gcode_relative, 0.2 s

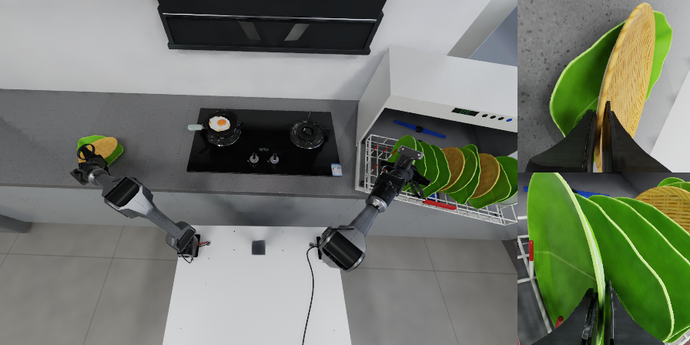R 225 -545 192, 53 -72 -44, -68 -68 29, 5. L 315 702 56, 61 45 -65, 49 42 76, 6. Camera -177 6 865, 48 0 -88, 1 -100 1

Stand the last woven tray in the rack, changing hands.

T1 G91 G1 X0.0 Y0.0 Z0.0 A0.0 B0.0 C0.0 S0.0
T2 G91 G1 X-3.5 Y-4.7 Z9.5 A0.9 B-1.0 C-0.1 S0.0
